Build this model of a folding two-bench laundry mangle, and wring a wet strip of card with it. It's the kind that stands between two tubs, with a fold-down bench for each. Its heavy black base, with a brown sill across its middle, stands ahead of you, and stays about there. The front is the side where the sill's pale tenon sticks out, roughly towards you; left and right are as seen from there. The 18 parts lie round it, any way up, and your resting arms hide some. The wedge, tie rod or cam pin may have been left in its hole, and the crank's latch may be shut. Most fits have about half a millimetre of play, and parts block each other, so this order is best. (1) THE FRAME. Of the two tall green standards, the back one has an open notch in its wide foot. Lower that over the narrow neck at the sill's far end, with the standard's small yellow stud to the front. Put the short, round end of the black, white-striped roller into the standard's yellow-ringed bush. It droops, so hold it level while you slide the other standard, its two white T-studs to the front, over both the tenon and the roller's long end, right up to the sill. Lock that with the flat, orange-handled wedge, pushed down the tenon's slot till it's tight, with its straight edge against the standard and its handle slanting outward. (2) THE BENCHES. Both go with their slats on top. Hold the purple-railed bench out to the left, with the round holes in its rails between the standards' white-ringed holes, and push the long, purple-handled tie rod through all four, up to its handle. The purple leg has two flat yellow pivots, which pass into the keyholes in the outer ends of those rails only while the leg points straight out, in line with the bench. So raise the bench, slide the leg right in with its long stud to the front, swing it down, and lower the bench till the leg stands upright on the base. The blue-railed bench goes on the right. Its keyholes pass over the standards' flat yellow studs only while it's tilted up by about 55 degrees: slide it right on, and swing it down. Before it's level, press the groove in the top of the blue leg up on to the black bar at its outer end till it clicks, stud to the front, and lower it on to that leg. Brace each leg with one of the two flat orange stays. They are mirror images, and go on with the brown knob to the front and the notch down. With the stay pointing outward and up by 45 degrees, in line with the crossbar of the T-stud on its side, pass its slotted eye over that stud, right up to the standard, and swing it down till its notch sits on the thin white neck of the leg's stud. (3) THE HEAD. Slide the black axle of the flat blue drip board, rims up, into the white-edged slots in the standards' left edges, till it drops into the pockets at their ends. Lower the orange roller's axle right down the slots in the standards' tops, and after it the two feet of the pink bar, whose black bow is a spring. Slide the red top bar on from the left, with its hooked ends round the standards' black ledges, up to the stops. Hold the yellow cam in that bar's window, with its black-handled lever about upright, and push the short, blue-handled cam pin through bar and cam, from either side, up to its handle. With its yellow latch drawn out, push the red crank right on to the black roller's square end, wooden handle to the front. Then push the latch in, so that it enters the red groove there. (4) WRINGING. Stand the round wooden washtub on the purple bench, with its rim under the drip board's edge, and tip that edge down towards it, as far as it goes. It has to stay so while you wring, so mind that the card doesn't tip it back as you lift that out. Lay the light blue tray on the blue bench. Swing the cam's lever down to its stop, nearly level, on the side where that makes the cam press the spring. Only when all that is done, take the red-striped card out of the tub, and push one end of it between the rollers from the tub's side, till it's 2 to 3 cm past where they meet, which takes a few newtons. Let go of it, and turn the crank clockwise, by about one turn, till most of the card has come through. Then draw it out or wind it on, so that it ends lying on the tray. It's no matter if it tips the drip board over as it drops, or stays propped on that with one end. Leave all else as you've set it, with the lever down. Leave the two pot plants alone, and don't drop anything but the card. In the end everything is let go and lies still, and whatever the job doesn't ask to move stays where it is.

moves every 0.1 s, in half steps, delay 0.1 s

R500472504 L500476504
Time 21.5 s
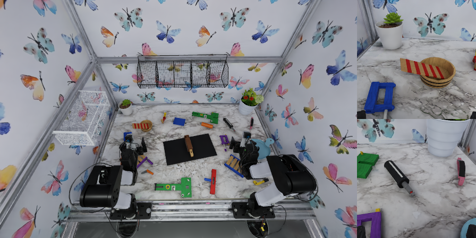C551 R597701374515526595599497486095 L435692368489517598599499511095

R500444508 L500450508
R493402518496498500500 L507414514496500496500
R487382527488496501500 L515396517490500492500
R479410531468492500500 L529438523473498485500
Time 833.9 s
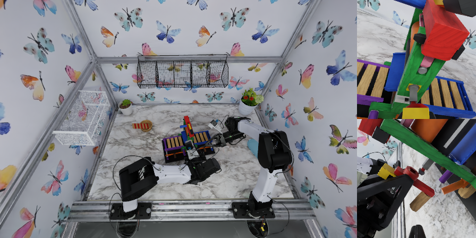C551 R537685352407529477511581557000 L518684352490524597594469517019

R500508496482500497500 L496518500500500506490
R500506498486500497500 L498506500
R500508498488500499500
R500508498488500499500
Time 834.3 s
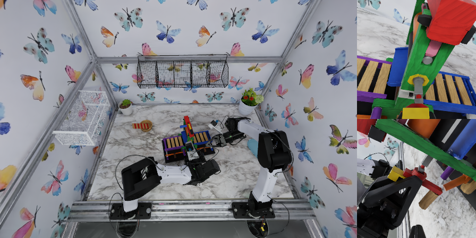C551 R538685352407529477513584553000 L518687352490524596595472517019

R500506498490500500500
R500502498494500500500
hold
hold
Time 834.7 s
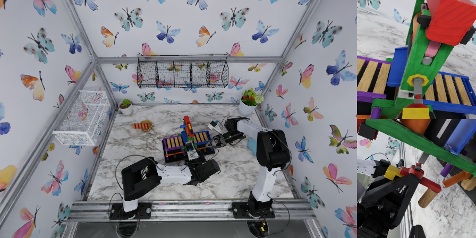C551 R538686351407528475513586549000 L518687352490524596594472517019

hold
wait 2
L500498500504498498490
L500496500504496498490
L500498500504496498490
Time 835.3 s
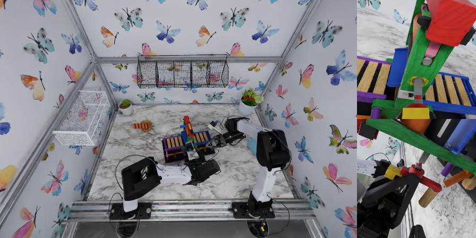C551 R538686351407528475513586548000 L518686352490524597594472517019

hold
hold
L504498498
L504498498
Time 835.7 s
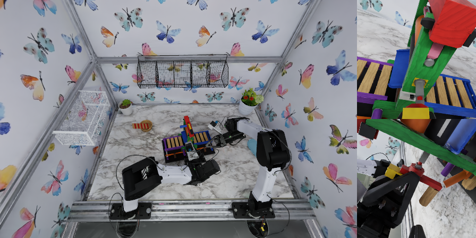C551 R538686351407528475513586548000 L517687352488523597594471518019

L504498500
L504496500
L504496500
L504496500
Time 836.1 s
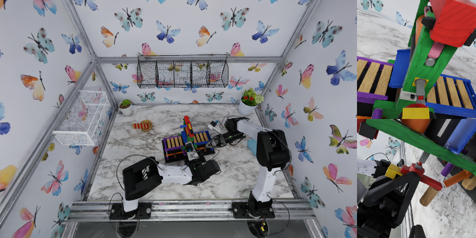C551 R538686351407528475513586548000 L517687352488523597594471518019

hold
hold
hold
hold
hold
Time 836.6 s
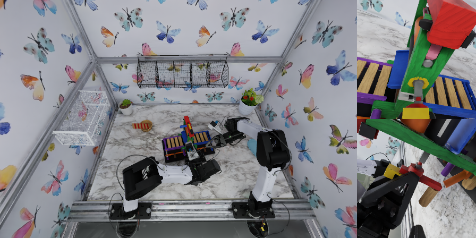C551 R538686351407528475513586549000 L518686353488522597594471518019

hold
hold
L502500498500500496490
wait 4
L500500504500500500490
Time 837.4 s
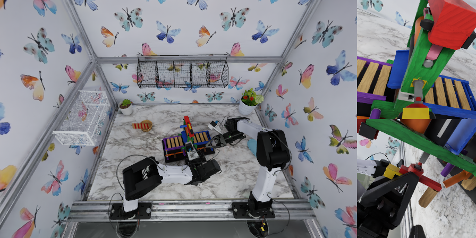C551 R538686351407528475513586549000 L518686353488522597593470519019

L500500508500502502490
L500500508
L500502504
L498504504
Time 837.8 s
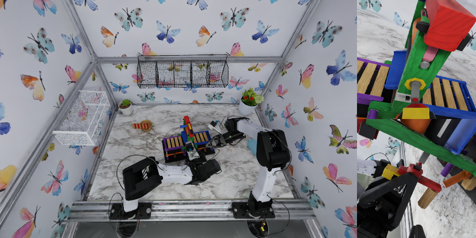C551 R538686351407528475513586549000 L518686353489522597593469518019

L498504504
L498504504
L498504504
L498504504
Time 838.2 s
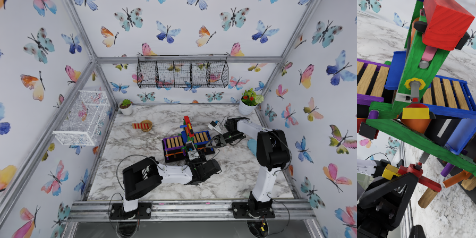C551 R538686351407528475513586549000 L518686353489522597594471517019

L498504504
L498504502
hold
hold
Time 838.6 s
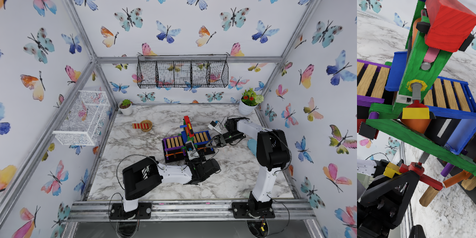C551 R538686351407528475513586549000 L518686354489522597594470518019

L502502496
L502502496
L502502496
L502502496
L502502496
hold
L498500502500498500490
L494498506
L492496510
L493496514502496500490
L491496520
L491496522
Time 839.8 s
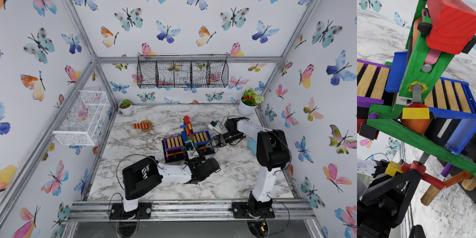C551 R538686351407528475513586549000 L518686354488522597594470518019

L491498524
L491498520
L491498520
L493498520
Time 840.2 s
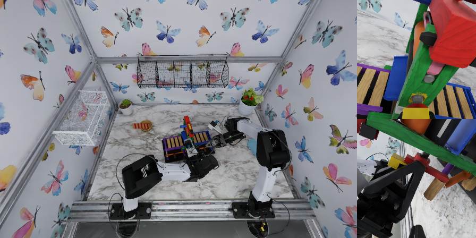C551 R538686351407528475513586549000 L517686357488522597593469518019

L493498518
L493498514
L494498510
L496500506502498500490
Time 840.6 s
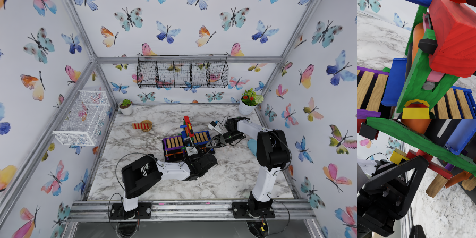C551 R538686351407528475513586549000 L517686359489523597593469518019

L500500502500498500490
L498500504
L498500504
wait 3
L500500504
L500500506
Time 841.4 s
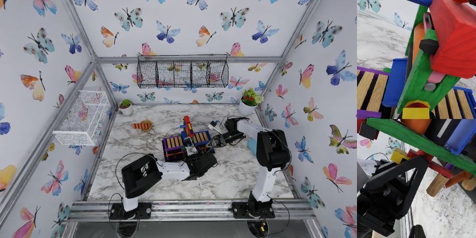C551 R538686351407528475513586549000 L517686359489523597593470518019

L500500504
L500498504
L500498504
L500498504
L500498504
hold
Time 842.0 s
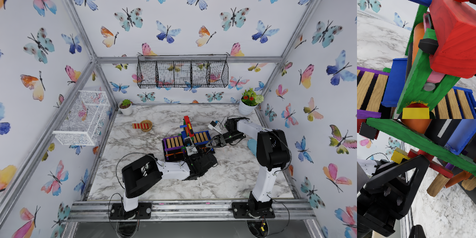C551 R538686351407528475513586549000 L517686359488523597594470518019

hold
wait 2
L500500502500500500514
L498502500500500500513
L498502500500500500512
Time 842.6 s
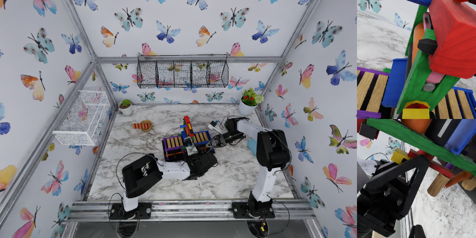C551 R538686351407528475513586549000 L516686360487523597593470519025

L504500492
L498502468498500504500
L489502445498496506500
L480488423498498510500
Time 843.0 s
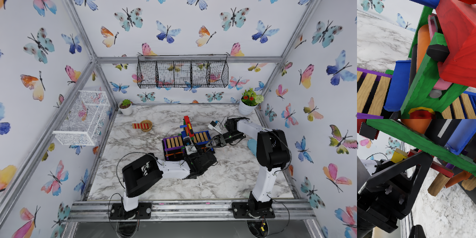C551 R538686351407528475513586549000 L515687360486523596593470521031

L472470409497500512500
L464462416499500512500
L436438417500498508500
L416422414498500506500
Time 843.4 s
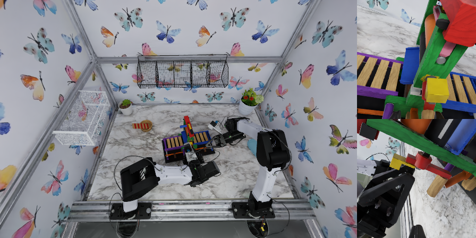C551 R538686351407528475513586549000 L515686350486526596594474521032

L409420424486500495467
L411432438475500489468
L429468467461496484488
L451498484453496484500
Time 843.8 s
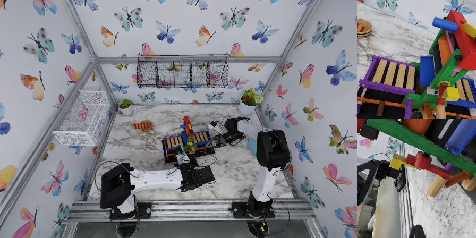C551 R538686351407528475513586549000 L504673340488533594592468523000

L466514494449496484500
L476520491447498481500
L483512485447500475500
L487504481447500471500
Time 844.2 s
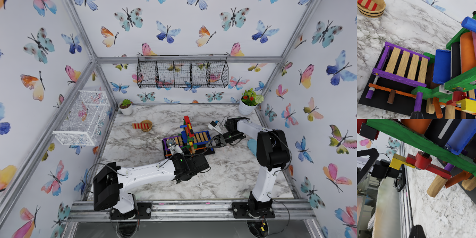C551 R538686351407528475513586549000 L499674342487555583586465537000

L489498475449502470500
L493494472449502470500
L496490466451504468500
L498486464452506466500
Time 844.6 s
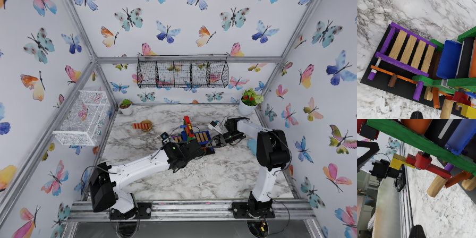C551 R538686351407528475513586549000 L497674344494573568578461549000

L498478458454506462500
L500470456456508460500
L504460450458510458500
L506456448458510456500
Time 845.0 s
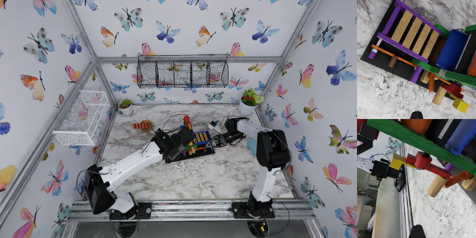C551 R538686351407528475513586549000 L496671344508585551569458559000

L510448448462512454500
L512442449464512452500
L529446475474512453500
L544450502484510453500
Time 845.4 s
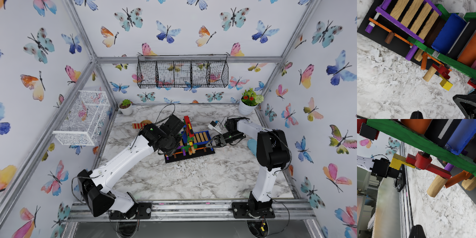C551 R538686351407528475513586549000 L496664342527589537558454568000

L546464508492510464500
L557498519495510478500
L565526525497510488500
L567540533496508492500
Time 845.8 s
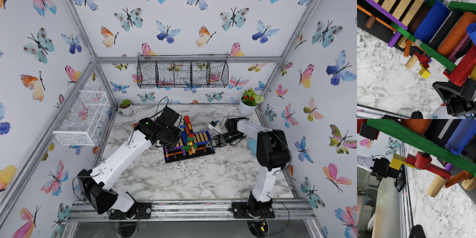C551 R538686351407528475513586549000 L500661347539586533551450570000

L553524521498508492500
L547518514500506492500
L544514508502506492500
L544518508500506494500
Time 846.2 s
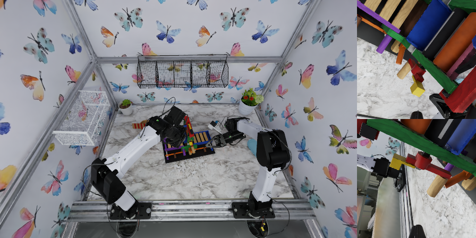C551 R538686351407528475513586549000 L506668353539587531551451571000

L540522506500506496500
L532514496500506496500
L529508489500506494500
L527508487500506494500
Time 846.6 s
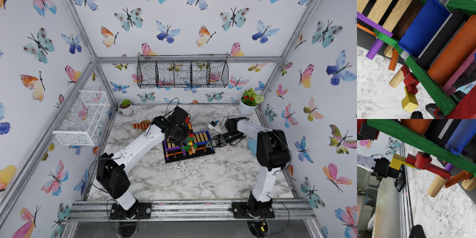C551 R538686351407528475513586549000 L509672356540586531551451571000

L525516485498506496500
L525524483496506498500
L523528481494506500500
L521530479494506500500
